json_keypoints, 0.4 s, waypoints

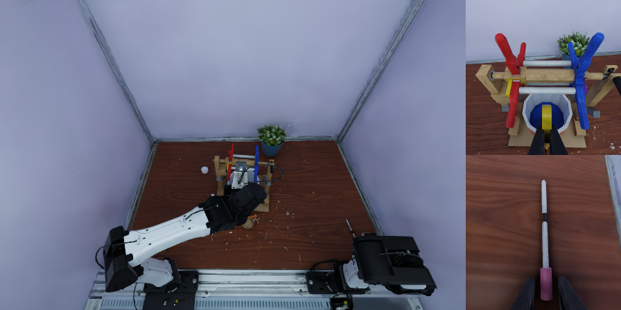R 106 -453 16, 69 -4 -72, 7 -99 11, 27. L 280 39 286, 91 -8 -41, -9 -100 -1, 8. Camera -104 50 895, 64 3 -77, 1 -100 -3
{"right": {"points": [23.6, -448.5, 102.3, 104.9, -429.5, 12.9, 108.0, -476.0, 18.1]}, "left": {"points": [171.0, 48.2, 335.9, 278.6, 25.0, 286.1, 281.1, 52.4, 286.3]}}

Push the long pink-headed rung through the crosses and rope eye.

{"right": {"points": [24.0, -447.7, 111.4, 106.2, -441.3, 23.6, 107.6, -461.1, 25.7]}, "left": {"points": [171.0, 48.2, 336.0, 278.9, 28.7, 286.3, 280.7, 48.7, 286.4]}}
